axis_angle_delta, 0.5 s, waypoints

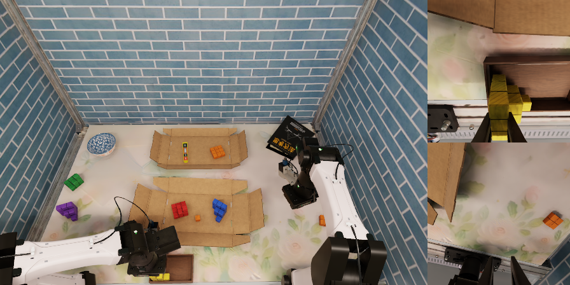R 230 -326 168, -2 0 -100, 34 -94 -1, 19. L 73 117 64, 1 -1 -100, 1 -100 1, 17. Camera -119 -62 895, 64 -1 -77, -1 -100 0

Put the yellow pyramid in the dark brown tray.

right position: 0.1 0.0 0.0; rotation: 0.53 0.57 0.62 0.2; gripper: 2.0
left position: -0.2 0.6 -0.7; rotation: 0.98 -0.17 0.07 1.6; gripper: 1.2
